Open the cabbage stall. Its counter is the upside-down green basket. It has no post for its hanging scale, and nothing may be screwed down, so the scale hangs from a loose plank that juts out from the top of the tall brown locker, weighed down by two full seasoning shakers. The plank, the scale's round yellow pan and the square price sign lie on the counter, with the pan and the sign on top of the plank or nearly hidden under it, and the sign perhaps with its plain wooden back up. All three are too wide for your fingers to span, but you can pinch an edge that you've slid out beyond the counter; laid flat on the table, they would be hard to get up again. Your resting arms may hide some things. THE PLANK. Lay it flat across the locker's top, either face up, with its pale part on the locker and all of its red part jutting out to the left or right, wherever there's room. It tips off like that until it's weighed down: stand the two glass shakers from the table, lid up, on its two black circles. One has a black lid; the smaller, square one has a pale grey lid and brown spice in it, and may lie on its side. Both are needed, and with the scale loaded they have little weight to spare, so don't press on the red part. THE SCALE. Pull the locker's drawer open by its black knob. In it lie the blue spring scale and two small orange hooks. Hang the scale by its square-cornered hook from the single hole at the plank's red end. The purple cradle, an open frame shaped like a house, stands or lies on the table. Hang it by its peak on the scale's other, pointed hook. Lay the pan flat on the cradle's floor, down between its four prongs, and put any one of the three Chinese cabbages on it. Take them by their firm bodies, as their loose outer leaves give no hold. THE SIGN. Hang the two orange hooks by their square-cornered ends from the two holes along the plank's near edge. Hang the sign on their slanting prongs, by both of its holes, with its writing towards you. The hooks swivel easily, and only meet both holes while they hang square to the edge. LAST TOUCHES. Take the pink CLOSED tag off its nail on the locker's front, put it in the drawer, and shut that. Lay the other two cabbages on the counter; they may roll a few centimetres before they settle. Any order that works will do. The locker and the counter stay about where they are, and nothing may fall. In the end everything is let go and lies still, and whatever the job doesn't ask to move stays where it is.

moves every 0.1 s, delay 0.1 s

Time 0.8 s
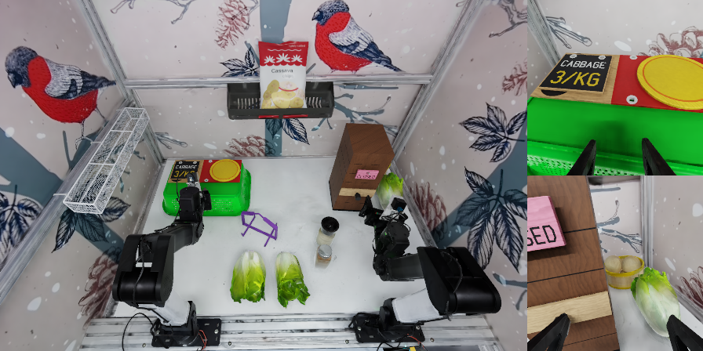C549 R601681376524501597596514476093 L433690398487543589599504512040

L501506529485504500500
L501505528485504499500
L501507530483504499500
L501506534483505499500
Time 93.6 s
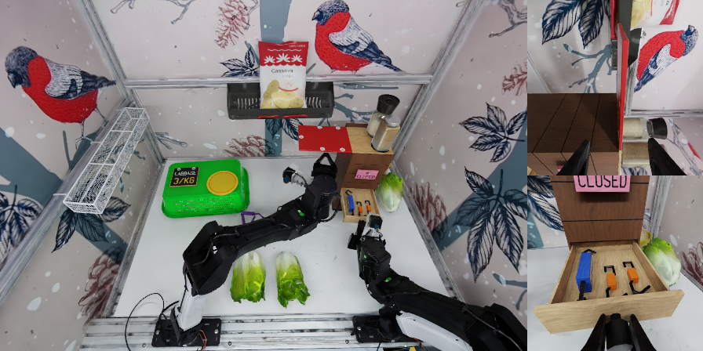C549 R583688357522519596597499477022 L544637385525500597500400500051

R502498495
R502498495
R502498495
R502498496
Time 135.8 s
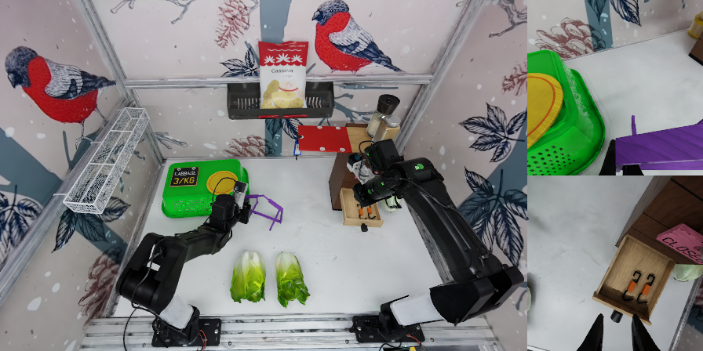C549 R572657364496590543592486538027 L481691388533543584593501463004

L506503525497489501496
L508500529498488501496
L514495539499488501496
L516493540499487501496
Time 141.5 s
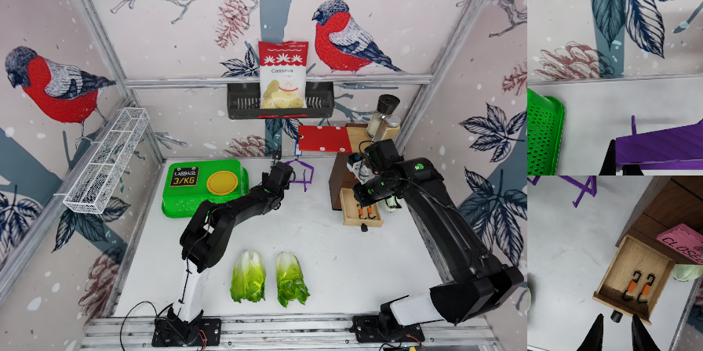C549 R572657364496590543592486538027 L508683415504542591600500495004

L502496499
L502496498
L502496499
L502496499
L501496499
L501496499
L500496499
L500496500
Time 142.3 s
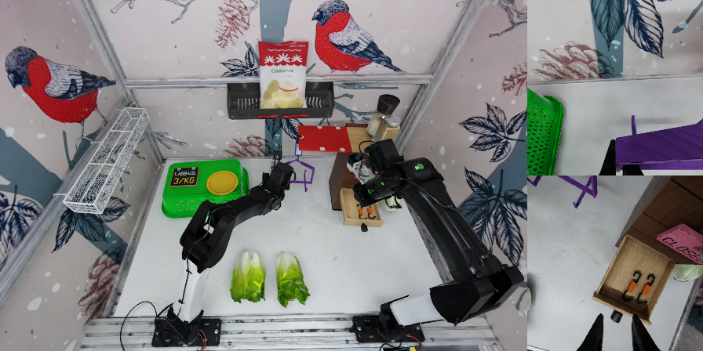C549 R572657364496590543592486538027 L509683414505542591600500495004

L499496500
L499496500
L499496500
L499497500
L500497500
L500498500
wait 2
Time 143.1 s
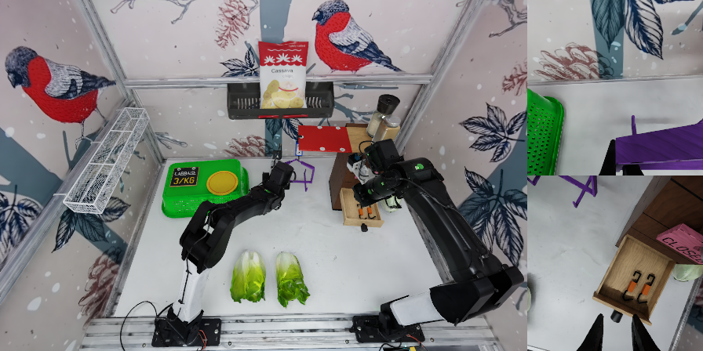C549 R572657364496590543592486538027 L509682414505541591600500495004

hold
L499500504
L497500508500499501496
L498499510
L500499512
L501502513
L499507514498500503496
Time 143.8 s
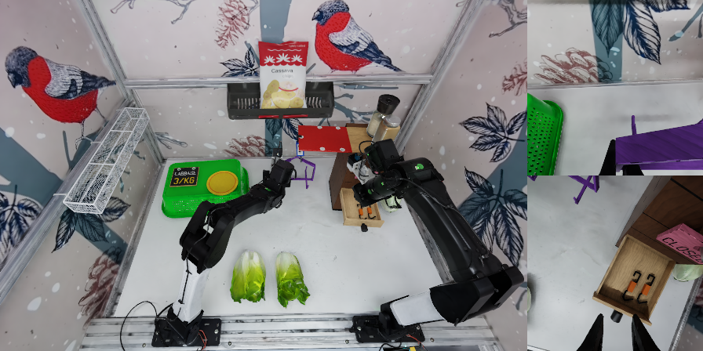C549 R572657364496590543592486538027 L509678416505539592600498495004

L498511514497500503496
L498515514496500504496
L499516512496500504496
L500514510496501504496
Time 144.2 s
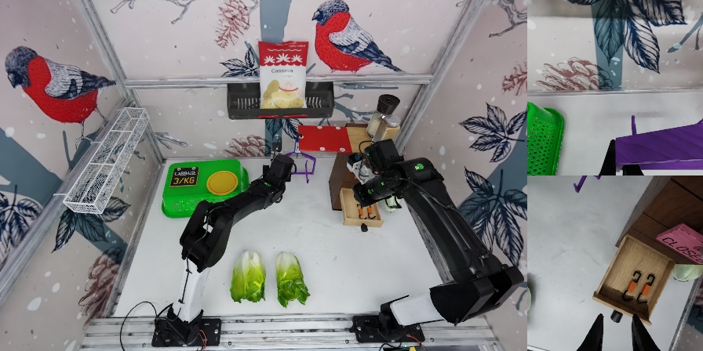C549 R572657364496590543592486538027 L509674418504538592600497496004

L500515508496501504496
L500518507496501504496
L500521507496501504496
L499522507496501504496
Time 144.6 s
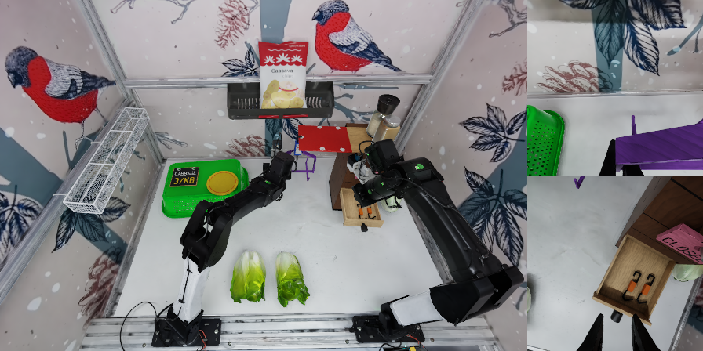C549 R572657364496590543592486538027 L509673418504538592600497496004

L500521507497501504496
L500521507497501504496
L500519506497501503496
L501512503498501502496
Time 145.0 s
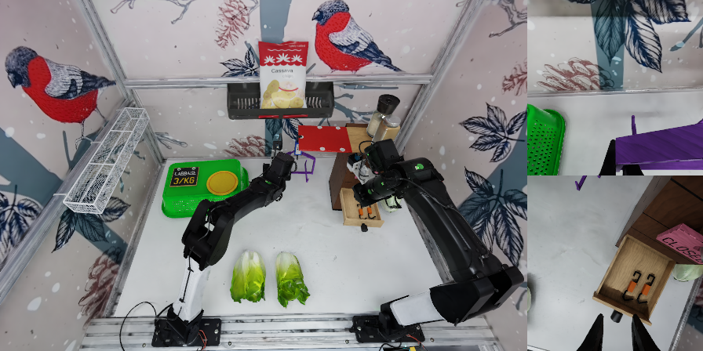C549 R572657364496590543592486538027 L509678420503541591600501496004

L501503501
L502496500
L502496500
L501497500
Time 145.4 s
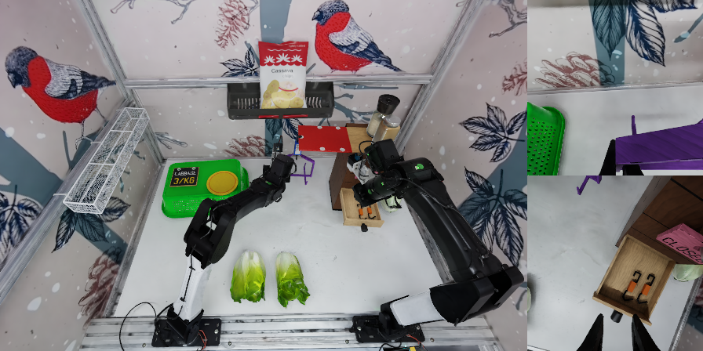C549 R572657364496590543592486538027 L509679420503541591600501496004

L501498500
L501498500
L500498500
L500498500
L500498500
L500498500
L500498500
L500498500
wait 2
L502498497
L503497494500501499496
L503497494
L501497493
L500497491
L499497489
L499496487
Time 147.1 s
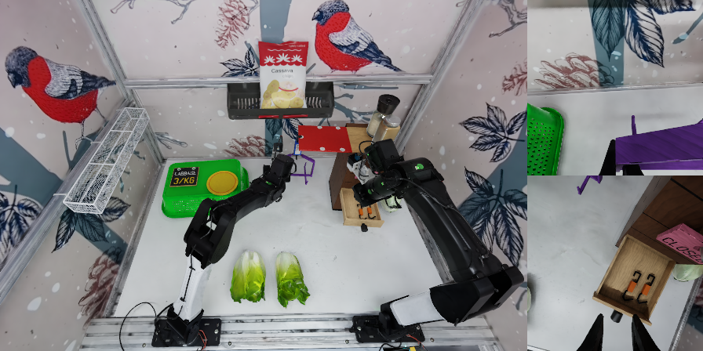C549 R572657364496590543592486538027 L509679420504541591600501495004

L500493486
L501491486
L501491488
L500492491
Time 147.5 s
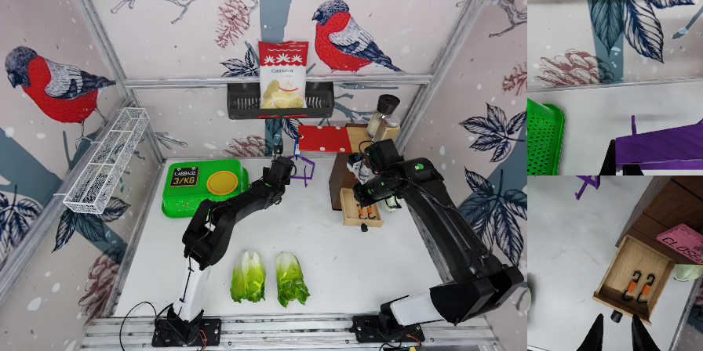C549 R572657364496590543592486538027 L509679417505542591600501494004

L499493493
L498493493
L497494493
L498494493
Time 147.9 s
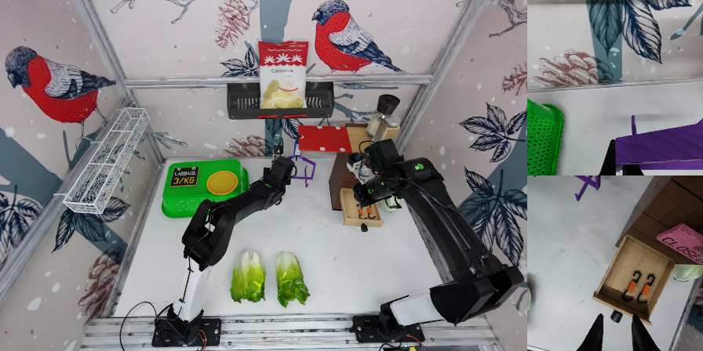C549 R572657364496590543592486538027 L509679417505542591600501494004

L498494495
L499494497
L498498499
L498502500
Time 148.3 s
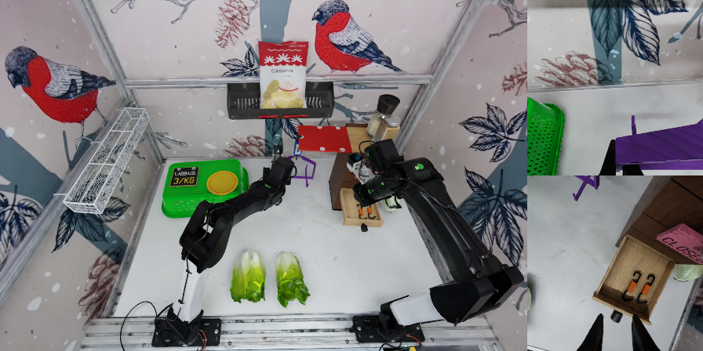C549 R572657364496590543592486538027 L509677416505540591600500495004

L499503500
hold
hold
hold
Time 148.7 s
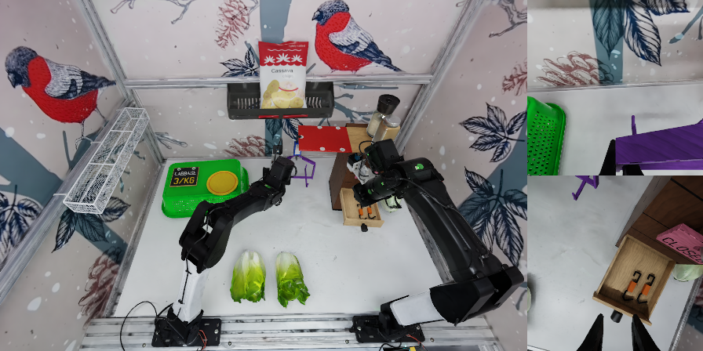C549 R572657364496590543592486538027 L509677416504541591600500495004

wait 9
L500503500
L501504501
L500506501
L501508500
L501510500
L501511500
L501511500
L501512500
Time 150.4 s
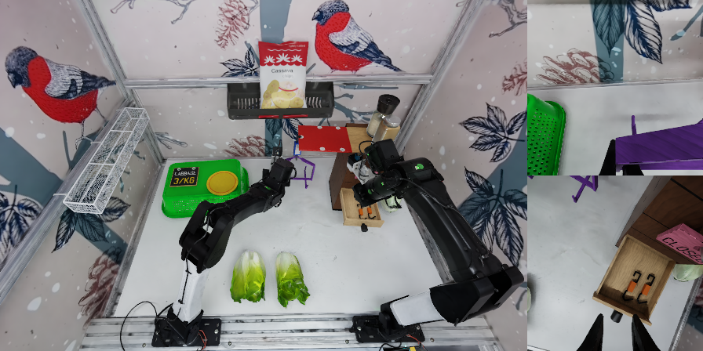C549 R572657364496590543592486538027 L508680415504541591600500495004

L501511500
L502508500
L502505501
L502505501
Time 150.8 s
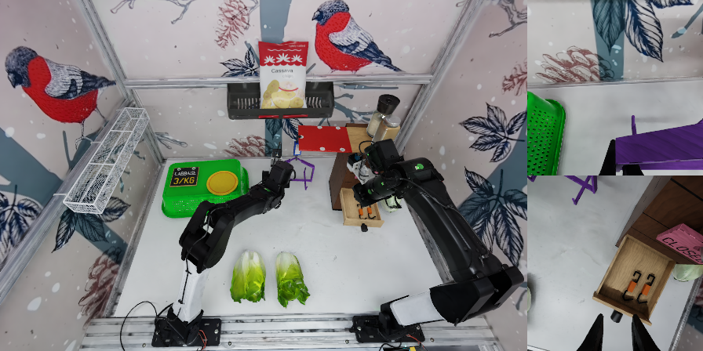C549 R572657364496590543592486538027 L508680415504540591600500495004

L502506501
L502506501
L501506501
L501507501
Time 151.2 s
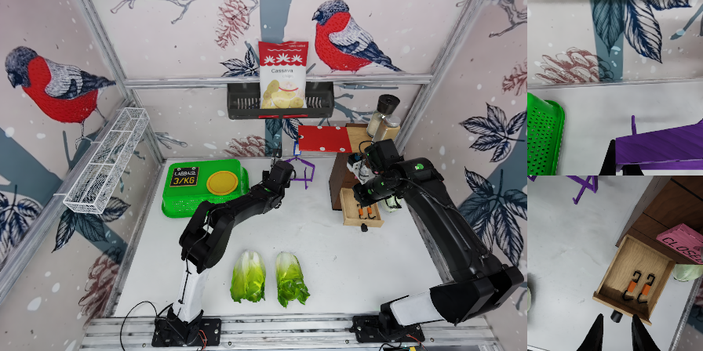C549 R572657364496590543592486538027 L509680415505540592600500495004

L500507501
L500506501
L500504500
hold
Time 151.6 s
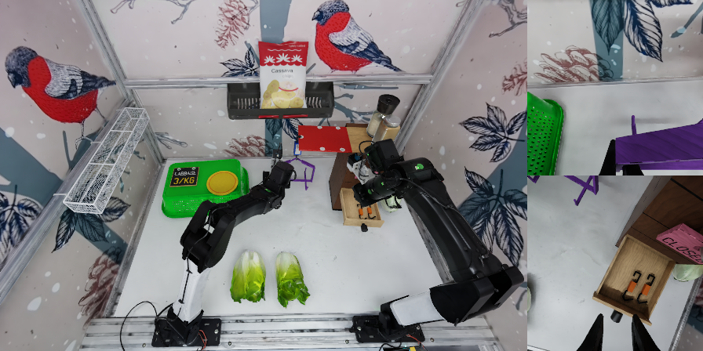C549 R572657364496590543592486538027 L509682415505541591600500495004

hold
hold
R505503504503508503494 L500500500500500500530
R510507507505515506494 L500500500500500500530
R516512508507522509500 L500500500500500500521
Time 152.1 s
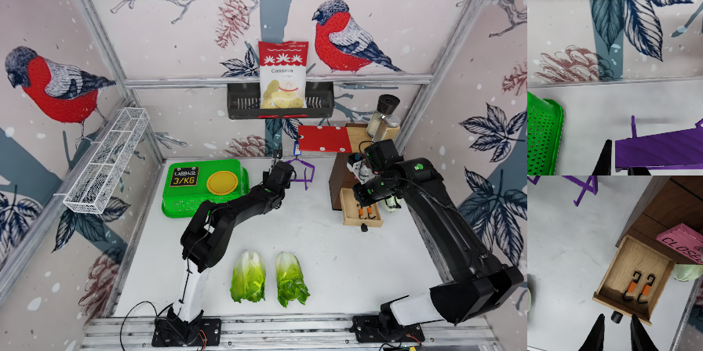C549 R573659364496590543593488534022 L509682415504540591600500495032

R520512507510525511500
R521510507512527511500 L499499496
R522509508512527511500 L498497492499499500500
R521509510512526511500 L498493483
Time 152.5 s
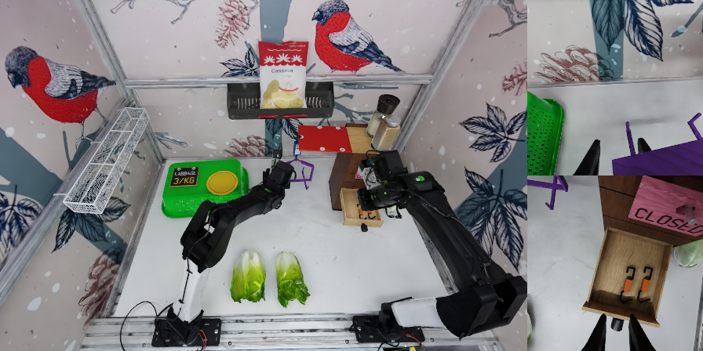C549 R579666364499588547599496510022 L509683415504541591600501495033

R522510510512526511500 L497486475
R520510508511524510500 L496479471
R517507507511521508500 L496469474
R515503507510517507500 L496466479504500497500
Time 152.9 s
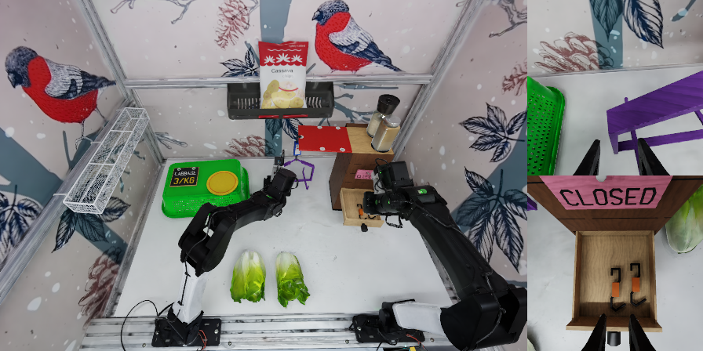C549 R585672364502585552599505487022 L509684407504544590600502495033

R511499507508512504500 L495472487503499498500
R510499506507510503500 L494481492
R508501504506509503500 L495485496
R510503501505509502500 L496486496
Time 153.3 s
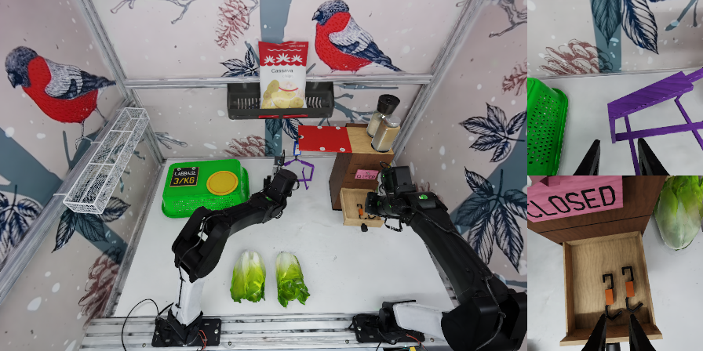C549 R587674365504583555597510478022 L509680405504542591600501495033

R510502500504508502500 L496486496
R510501501504508502500 L496486496
R509502501504508502500 L497486497
R508502500504507501500 L498489498
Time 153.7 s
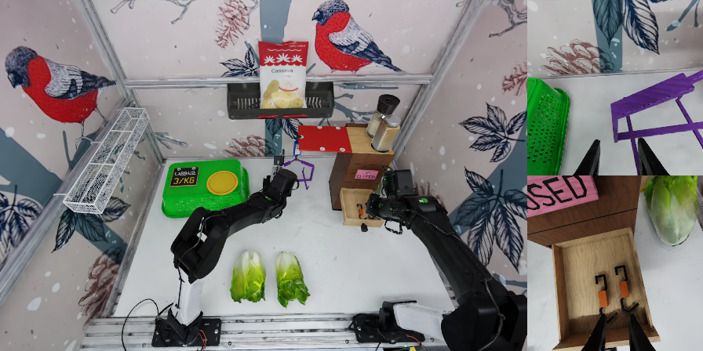C549 R590676364505583556595512473022 L509678404504541591600501495033

R506500501504505500500 L499496499
R505497502504504500500
R505495502504503500500 L500503500
R505496502503503499500 L500503500
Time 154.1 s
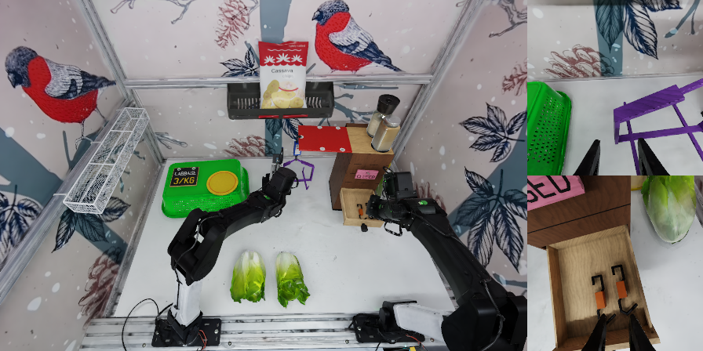C549 R590677364506583556595513471022 L508676404504541591600500496033

R504496501503503499500 L500503500
R504497501503502499500 L500502500
R503497501502502499500
R502498500
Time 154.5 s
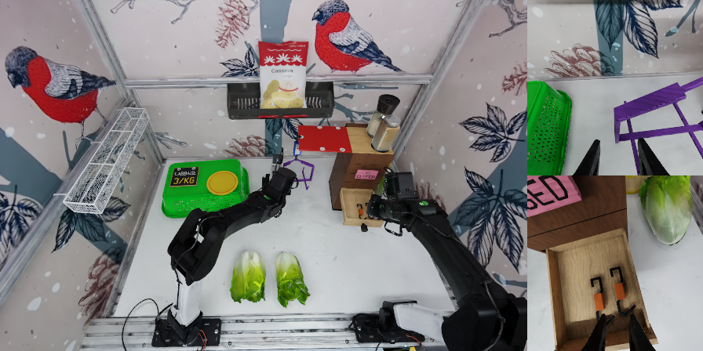C549 R591676364507581558594514469022 L508677404504541591600501496033

hold
hold
hold
hold
